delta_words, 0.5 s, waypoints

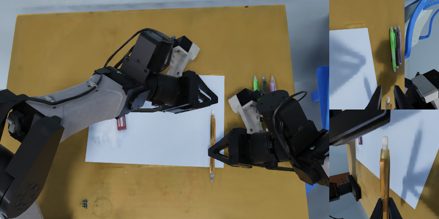R 42 818 200, -77 63 10, 63 77 7, 9. L 31 803 306, 78 62 2, 62 -77 -12, 20. Camera 871, -7 94 34, 100 7 0

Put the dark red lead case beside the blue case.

R right 26 up 22 away 31 tipnear 1 ccw 1 tipright 20 close 9 L left 52 up 23 near 3 tipaway 9 ccw 11 tipleft 13 open 20
